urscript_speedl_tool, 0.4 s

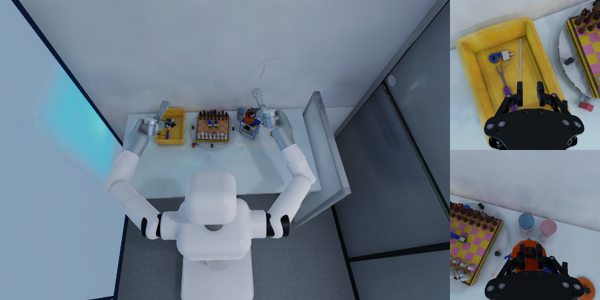R 166 1110 863, -26 65 72, 94 0 34, 16. L -312 1187 825, 21 74 64, 95 0 -31, 21. Camera 1339, 1 88 47, 100 -1 0

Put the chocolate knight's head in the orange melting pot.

speedl(in_tool([0.000, -0.004, 0.000, 0.00, 0.00, 0.00]), a=5) # right
rq_move(255) # right
speedl(in_tool([0.000, 0.001, 0.000, 0.00, 0.00, 0.00]), a=5) # left
rq_move(174) # left
